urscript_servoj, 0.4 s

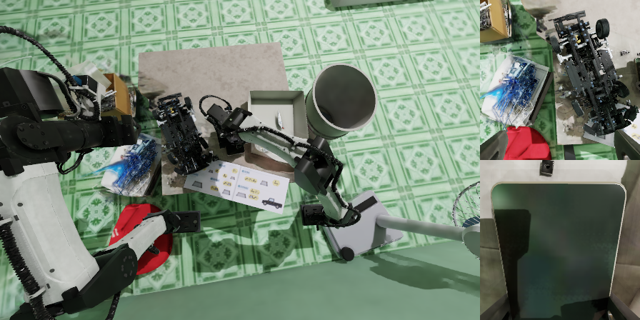R joints 50 137 115 -62 5 40, 324 58 256, 14 4 -99, 17 -99 -1, 76. L joints 13 77 97 -83 6 11, 276 353 530, 45 -1 -89, 1 -100 1, 94. Camera 89 51 962, 20 -2 -98, -5 -100 1
servoj([0.8808, 2.3833, 2.0070, -1.0746, 0.0834, 0.7040]) # right
rq_move(50) # right
servoj([0.2210, 1.3480, 1.6932, -1.4569, 0.1055, 0.1835]) # left
rq_move(0) # left

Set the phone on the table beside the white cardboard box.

servoj([0.9035, 2.3763, 1.9897, -1.0777, 0.1158, 0.7307]) # right
rq_move(160) # right
